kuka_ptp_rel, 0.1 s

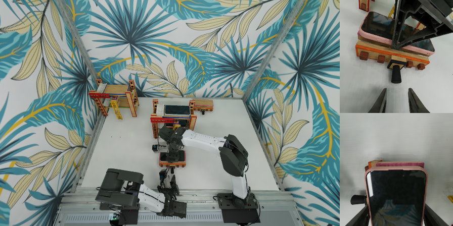R joints 55 116 90 -56 -4 -33, 229 47 63, 0 17 -99, 100 -3 -1, 74. L joints -99 99 35 -18 -64 -105, 111 43 39, 87 -20 -45, -2 -93 36, 31. Camera -114 65 896, 62 -2 -78, -1 -100 2

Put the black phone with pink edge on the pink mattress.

R: GRIP(93.0)
L: GRIP(29.7)
